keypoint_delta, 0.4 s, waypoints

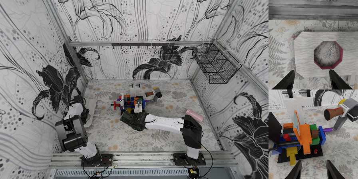R 29 727 415, 12 52 84, 99 0 -14, 47. L -396 826 388, -23 97 6, 0 -6 100, 62. Camera 895, 0 77 64, 100 1 0

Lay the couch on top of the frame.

R500500500504500499495500501 L499508493497505489499494479
